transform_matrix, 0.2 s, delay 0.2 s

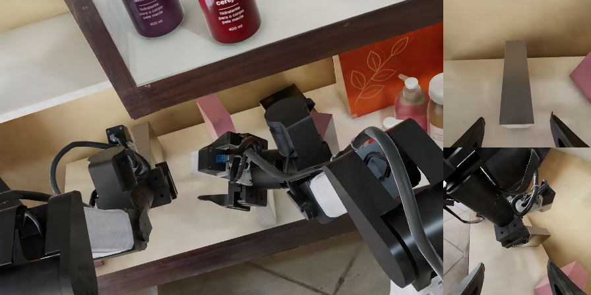R 293 66 157, 35 91 -21, 85 -22 49, 66. L 391 201 77, 86 6 -51, 7 -100 0, 68. Camera -298 -117 850, 67 16 -73, -6 -96 -27
right matrix: -0.398 0.847 0.353 0.293 0.349 -0.216 0.912 0.066 0.848 0.486 -0.210 0.157; gripper: 0.066
left matrix: 0.510 0.075 0.857 0.391 0.037 -0.997 0.065 0.201 0.859 -0.001 -0.512 0.077; gripper: 0.068

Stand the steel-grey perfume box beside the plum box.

right matrix: -0.397 0.847 0.353 0.293 0.350 -0.215 0.912 0.066 0.848 0.486 -0.211 0.157; gripper: 0.067
left matrix: 0.549 0.085 0.832 0.428 0.054 -0.996 0.066 0.202 0.834 0.009 -0.551 0.037; gripper: 0.067
